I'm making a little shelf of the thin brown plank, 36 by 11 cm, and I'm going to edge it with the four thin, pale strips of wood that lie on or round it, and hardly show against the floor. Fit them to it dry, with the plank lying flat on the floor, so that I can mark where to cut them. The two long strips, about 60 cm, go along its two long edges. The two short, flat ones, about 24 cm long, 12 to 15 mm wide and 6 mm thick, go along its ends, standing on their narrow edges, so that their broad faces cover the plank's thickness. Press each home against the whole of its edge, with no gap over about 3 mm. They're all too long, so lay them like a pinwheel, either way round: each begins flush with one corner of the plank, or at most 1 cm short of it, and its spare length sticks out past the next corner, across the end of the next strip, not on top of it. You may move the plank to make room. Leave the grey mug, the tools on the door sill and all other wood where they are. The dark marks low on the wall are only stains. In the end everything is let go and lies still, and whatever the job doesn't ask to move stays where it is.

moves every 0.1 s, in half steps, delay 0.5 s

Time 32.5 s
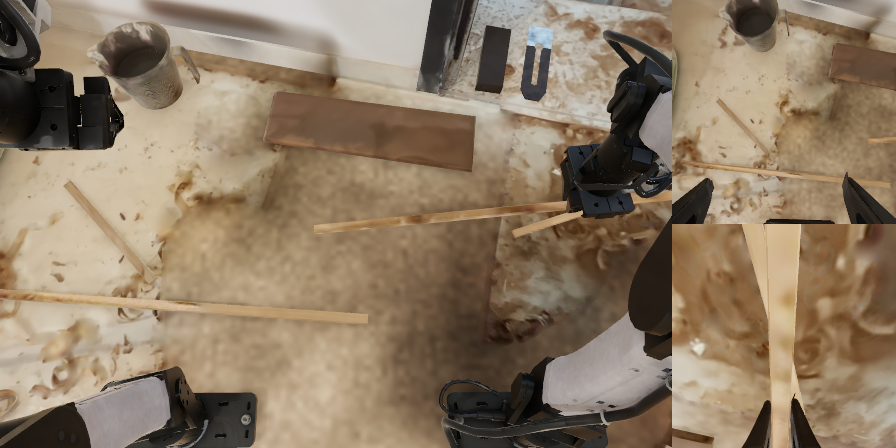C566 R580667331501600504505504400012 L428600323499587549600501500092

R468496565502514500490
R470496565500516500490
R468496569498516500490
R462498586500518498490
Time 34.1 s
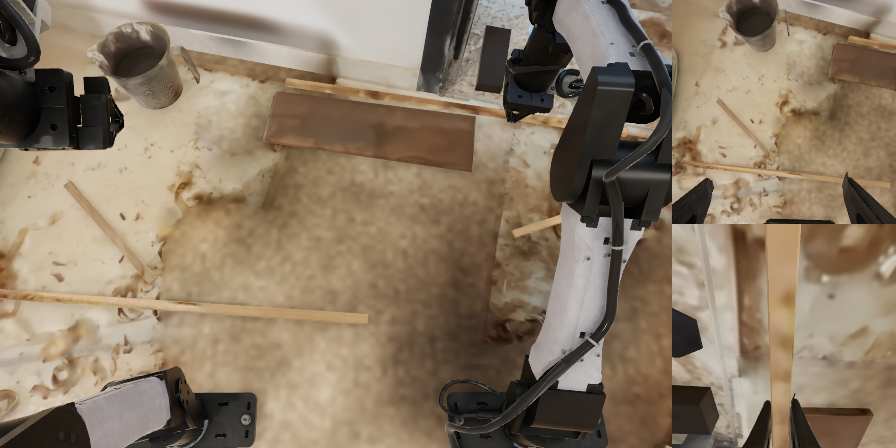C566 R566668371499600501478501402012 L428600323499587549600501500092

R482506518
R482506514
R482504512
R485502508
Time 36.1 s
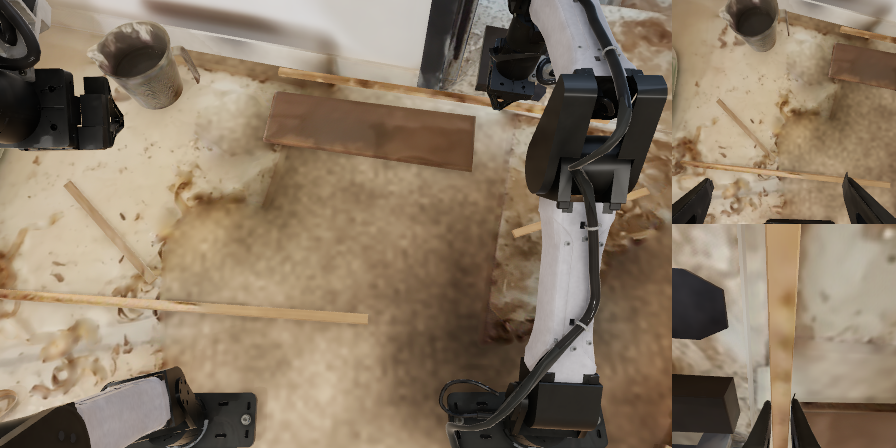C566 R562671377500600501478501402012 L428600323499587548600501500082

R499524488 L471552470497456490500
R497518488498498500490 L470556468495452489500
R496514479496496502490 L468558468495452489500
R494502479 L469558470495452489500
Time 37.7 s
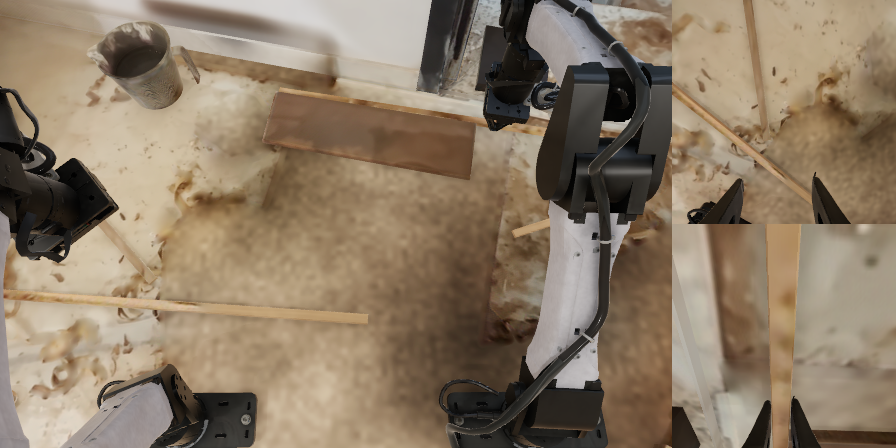C566 R561677369501600501477501403012 L417638309490595529572487568047

R483498440496490500490 L472568468489452489500
R485498438496490502490 L472568468489452489500
R487498442496492502490 L474564469491454489500
R488498452496492502490 L483546474493466493500
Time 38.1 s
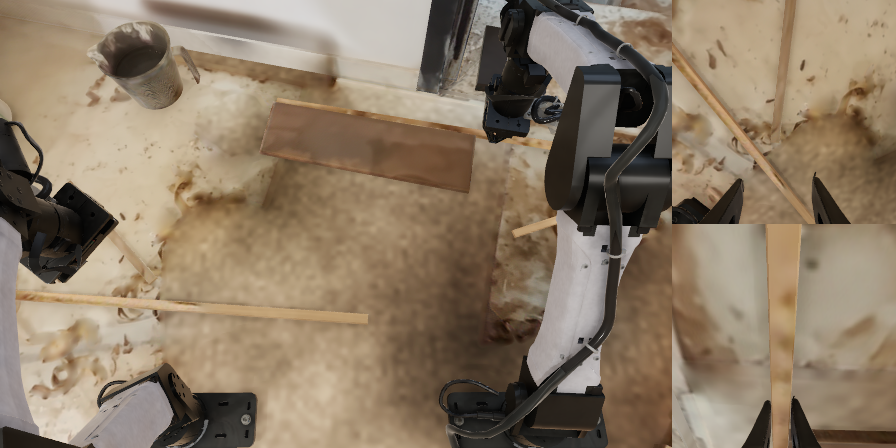C566 R560677363500600501478501403012 L413646306489596524557486581047

R489498458498492500490 L486540478493470493500
R489498460498492500490 L486536480495472495500
R489498458498492500490 L484536480495474495500
R489498460498492502490 L488532480495476495500
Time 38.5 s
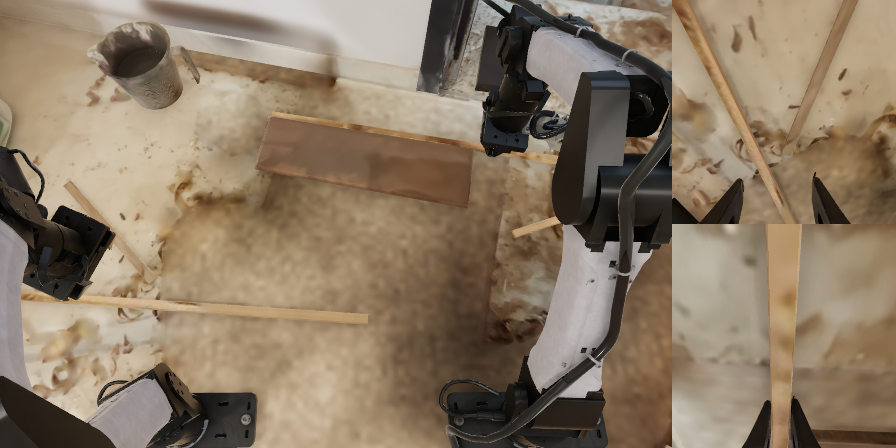C566 R559677356500600500478500402012 L409658301491598517534487593047

R490496467498492502490 L490524485494482497500
R492496469496492502490 L492522485494486497500
R491496471498492502490 L492520485496486498500
R492498469498492502490 L490522485496486498500
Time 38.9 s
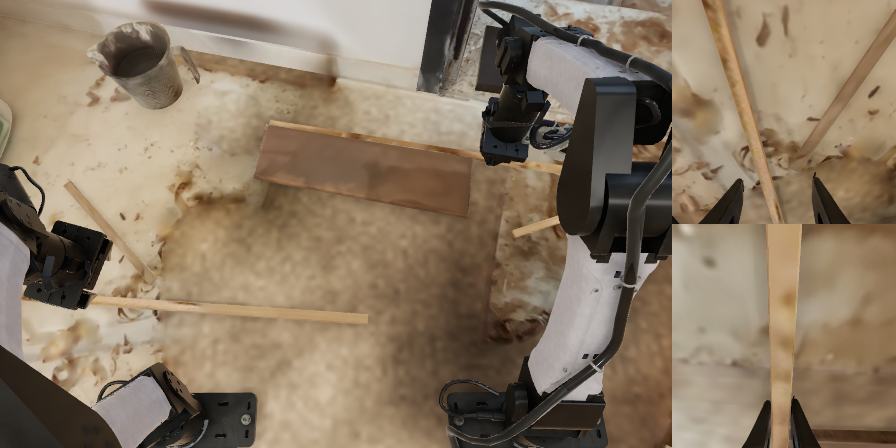C566 R558677353501600501479501402012 L407663299492599514522488597047

R490498467498492502490 L492522485494484497500
R490496469498492500490 L494522485494486497500
R491496473498492500490 L495518487496488498500
R493498477498492500490 L495512487496492500500
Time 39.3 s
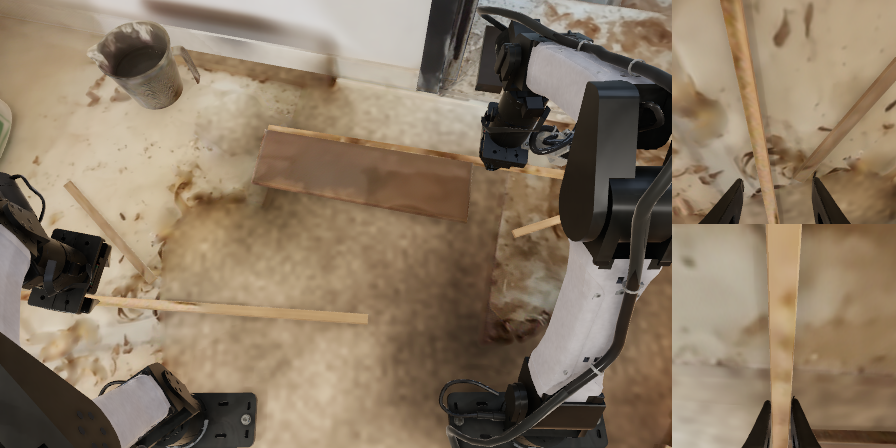C566 R558677351501600500479500402012 L406665298492599512516489598047

R492496479498492500490 L495508489496494500500
R492496479498492500490 L495508491498494500500
R494496479498492500490 L495508491498494500500
R496496485500492502490 L497508492
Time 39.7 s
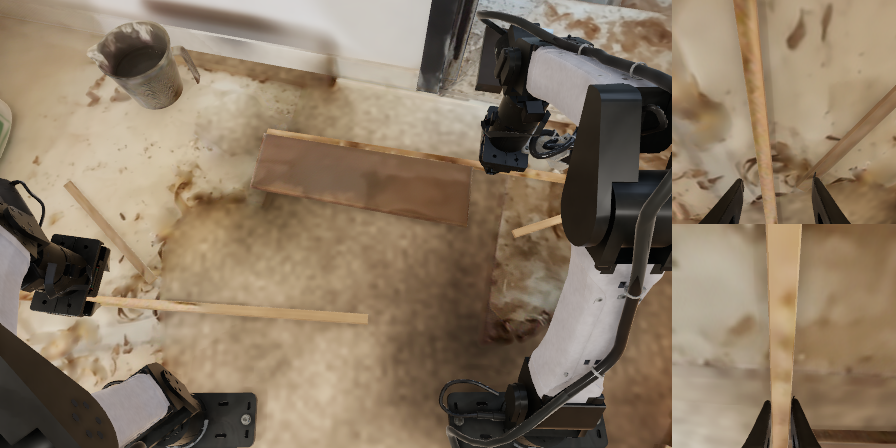C566 R557677350501600500479500402012 L406667298493599511512490599047

R497496492500494500490 L499506492
R498496498 L498504496
L496502498
hold
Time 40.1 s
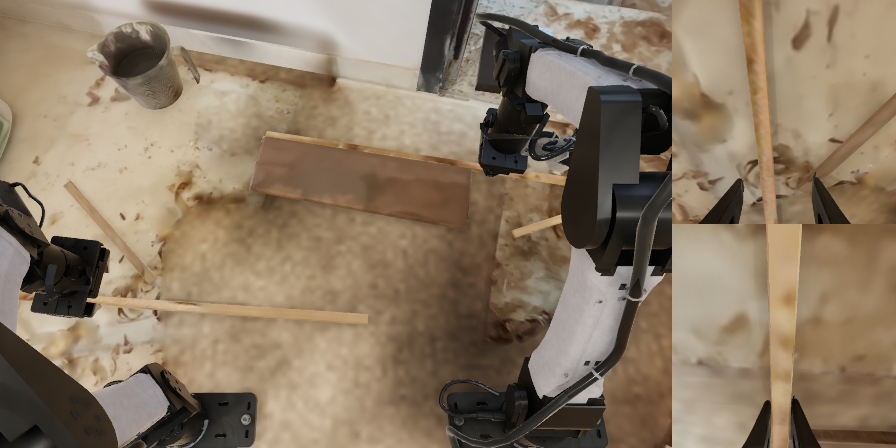C566 R557677348501600499480500402012 L405668297493599511511490599047

hold
hold
hold
hold
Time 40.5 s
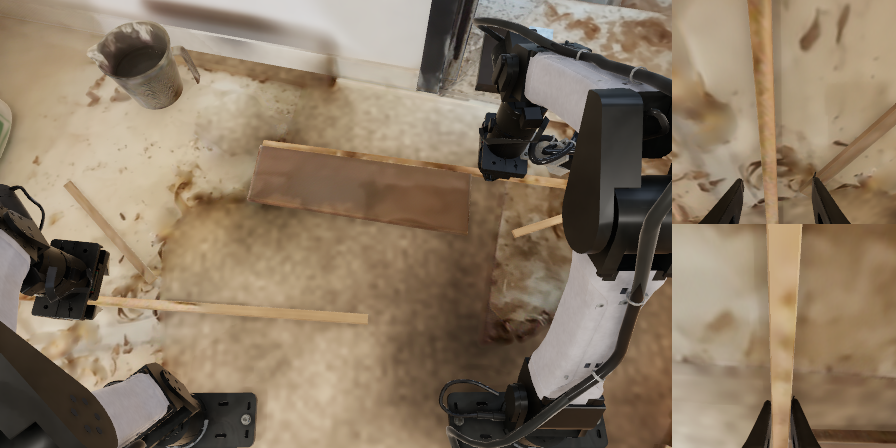C566 R556677347501600499482499402012 L405668297493599510509490599047

hold
hold
hold
R502498502502502500535 L502502500
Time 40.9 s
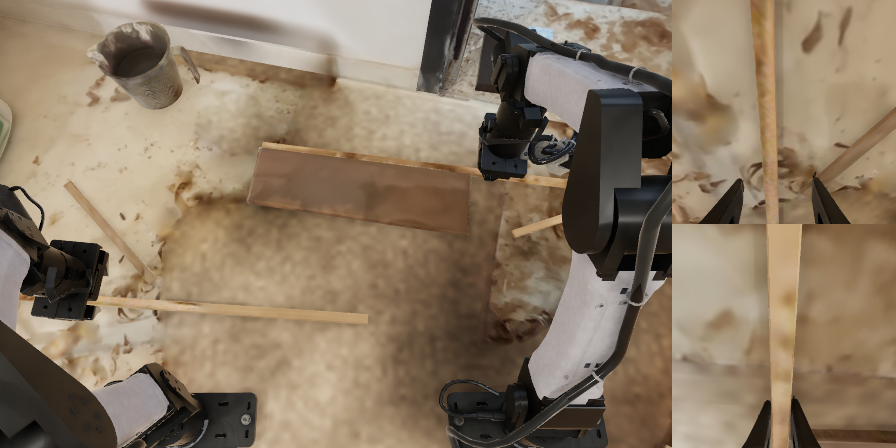C566 R556677347501600499483499401012 L405668296493599510509491599047

R502498502502502500535 L502502498498500500500
R502498502502502500524 L502506498496500498500
R502498500 L502510498
R502490502502502500500 L502512498495500495500
R502478504506502501500 L502512498495500495500
R510460501510498501500 L502514498495500495500
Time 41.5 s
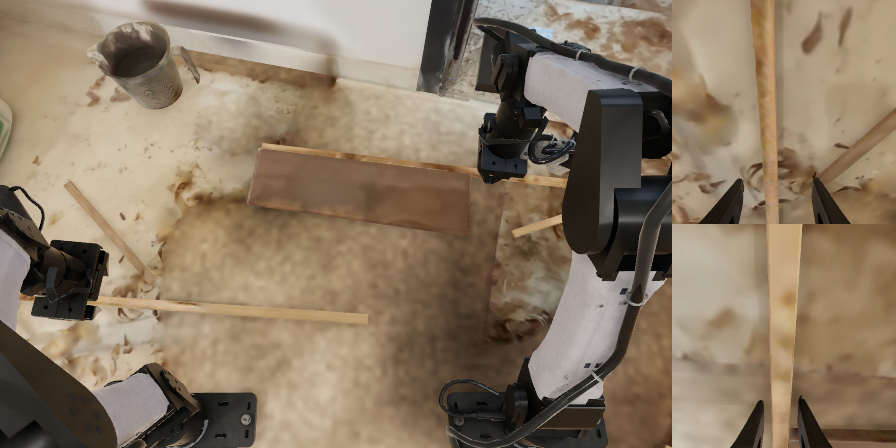C566 R556677347501600499484499401045 L405669296493599509509491599047

R521448496512494499500 L502510498
R541452479508484499500 L502510500496500498500
R561464465504476497500 L502512496
R565480463500476498500 L502510498496500498500
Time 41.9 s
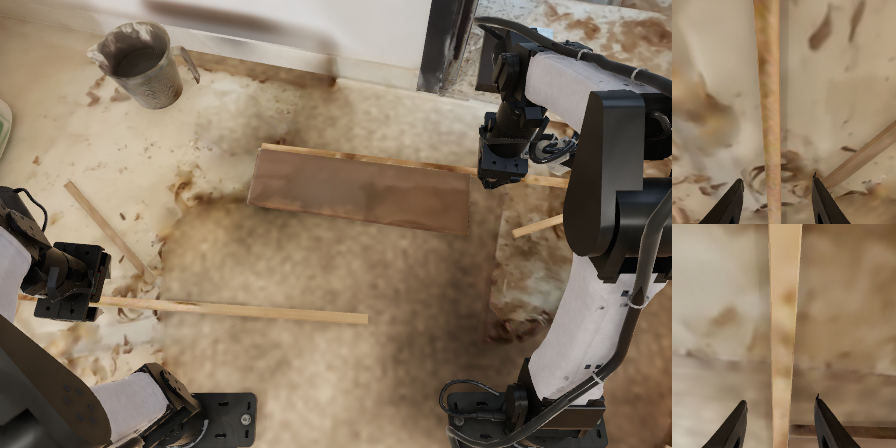C566 R556674347501600501484502401045 L406671295496600506508494599047

R567490460498472496500 L502508498496500498500
R568494456498466496500 L502508498
R574494450497464496500 L502508500496500498500
R554496468498472498500 L500504500
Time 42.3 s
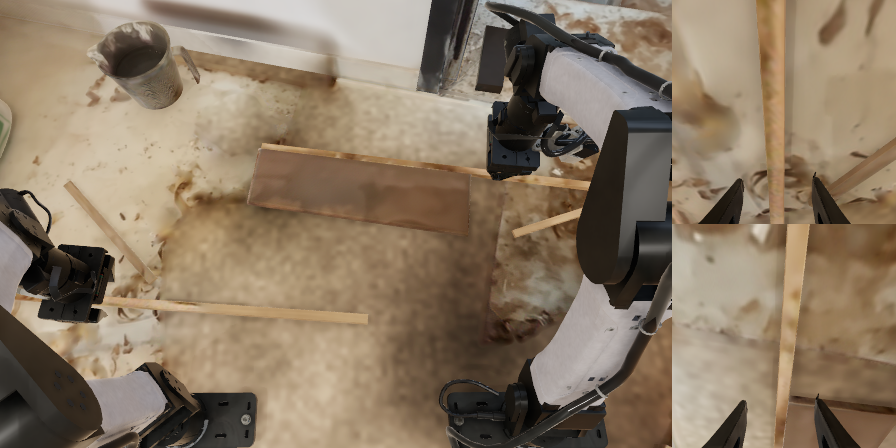C566 R560666345501600508490508401045 L406673295497600504508496600047

R548504471498472498500 L502506500
R542514471496474498500 L500504502498500498500
R544516469496476498500 L502504500
R541514477500478498500 L502504500
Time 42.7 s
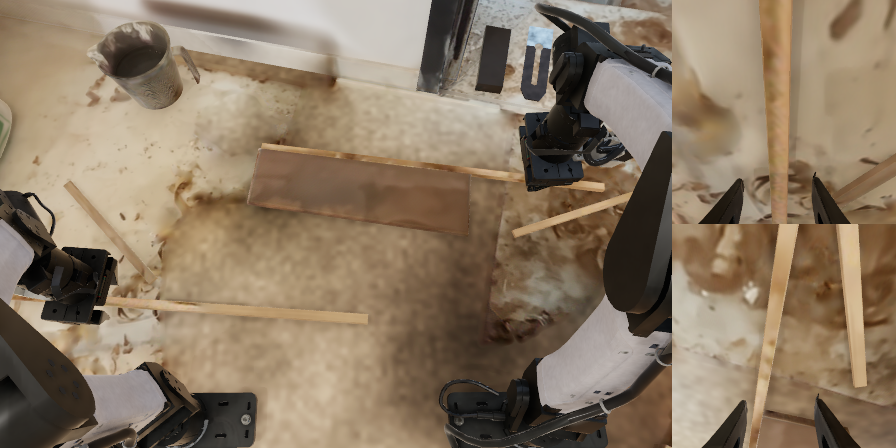C566 R572664338503600508506508400045 L406675295499600502508498600047

R536510484502480498500
R525506493502488500500
R519508496500490500500 L500502502
R516512498502492500500
